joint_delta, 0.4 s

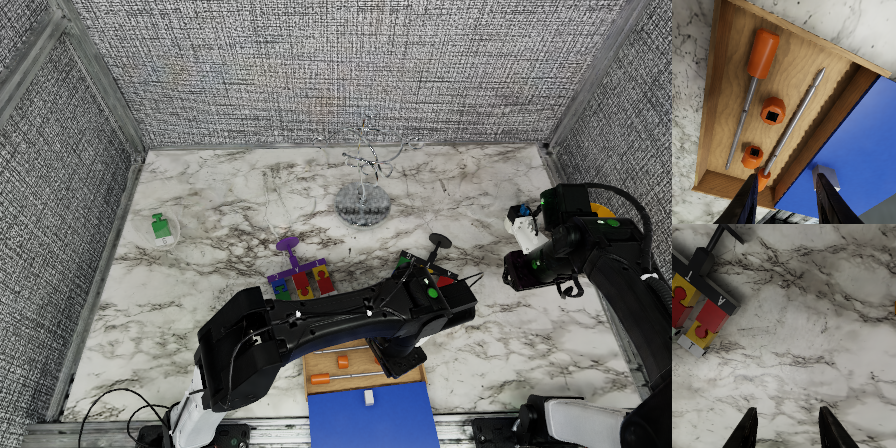R joints -2 74 60 -62 -4 -12, 260 -305 142, 26 5 -97, 17 -99 -1, 42. L joints -70 118 100 -78 -2 -9, 129 -41 93, -1 12 -99, -88 -47 -5, 39. Camera -92 49 844, 57 -1 -82, -2 -100 0

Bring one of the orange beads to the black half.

R500500500500500500501 L521567521513490772501
